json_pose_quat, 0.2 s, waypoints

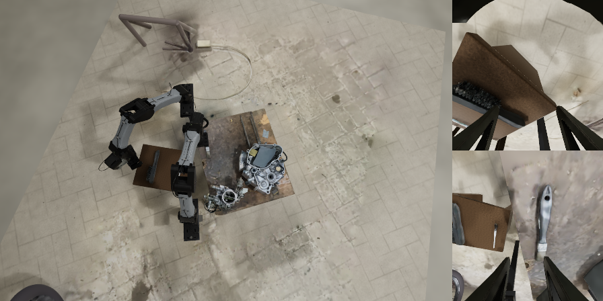R 72 45 512, 3 0 -100, 100 6 3, 51. L -328 26 349, 2 0 -100, -52 86 -1, 91. Camera 180 -331 1798, 2 25 -97, 100 -7 0
{"right": {"position": [0.072, 0.045, 0.512], "rotation": [0.013, 0.686, 0.728, 0.011], "gripper": 0.051}, "left": {"position": [-0.328, 0.026, 0.349], "rotation": [0.010, -0.267, 0.964, -0.001], "gripper": 0.091}}

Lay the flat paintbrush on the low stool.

{"right": {"position": [0.088, 0.051, 0.508], "rotation": [0.002, 0.676, 0.737, 0.003], "gripper": 0.052}, "left": {"position": [-0.331, 0.026, 0.346], "rotation": [0.018, -0.230, 0.973, -0.004]}}
